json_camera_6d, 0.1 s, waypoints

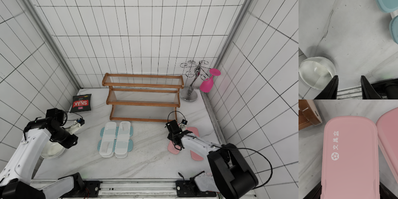R 193 249 808, 23 22 95, 88 36 -30, 72. L -427 232 671, -8 54 84, 87 45 -21, 40. Camera 791, 0 -65 -76
{"right": {"position": [0.193, 0.249, 0.808], "rotation": [0.408, -0.906, 0.113, 0.883, 0.359, -0.303], "gripper": 0.072}, "left": {"position": [-0.427, 0.232, 0.671], "rotation": [0.490, -0.712, 0.504, 0.868, 0.450, -0.209], "gripper": 0.040}}

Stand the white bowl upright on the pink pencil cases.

{"right": {"position": [0.192, 0.249, 0.806], "rotation": [0.402, -0.906, 0.130, 0.885, 0.348, -0.310], "gripper": 0.031}, "left": {"position": [-0.454, 0.243, 0.655], "rotation": [0.676, -0.598, 0.430, 0.735, 0.591, -0.332], "gripper": 0.040}}
